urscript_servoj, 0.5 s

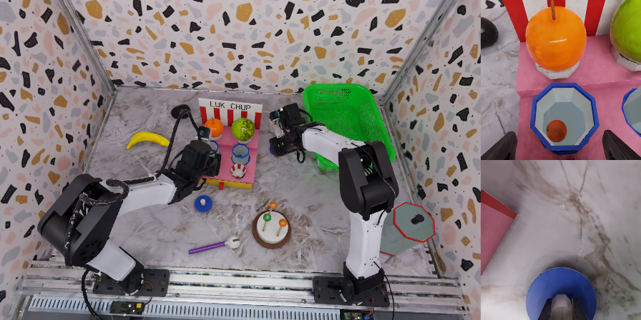R joints 22 122 85 -27 0 -3, 462 -118 28, 41 17 -90, 42 -90 2, 15. L joints -33 92 41 13 -19 -11, 381 127 90, 81 -13 -57, -17 -98 -2, 71. Camera -102 14 843, 53 0 -85, 4 -100 2
servoj([0.3814, 2.1214, 1.4770, -0.4675, -0.0061, -0.0579]) # right
rq_move(215) # right
servoj([-0.5714, 1.6104, 0.7208, 0.2314, -0.3285, -0.1944]) # left
rq_move(63) # left

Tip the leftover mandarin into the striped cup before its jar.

servoj([0.3814, 2.1214, 1.4770, -0.4685, -0.0061, -0.0579]) # right
rq_move(235) # right
servoj([-0.5436, 1.6996, 0.7574, 0.3176, -0.2808, -0.1622]) # left
rq_move(60) # left
